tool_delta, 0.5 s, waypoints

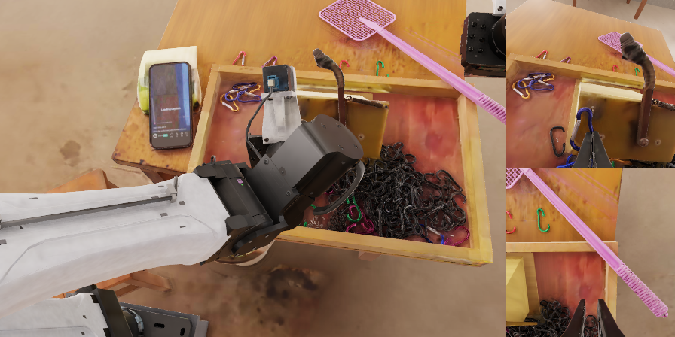R 282 428 327, 4 96 28, 99 0 -16, 14. L 27 456 266, 15 52 84, 98 -18 -7, 3. Camera 554, -7 92 40, 100 8 0

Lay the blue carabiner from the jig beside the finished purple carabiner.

R500500500500500500499 L615472539492474510497
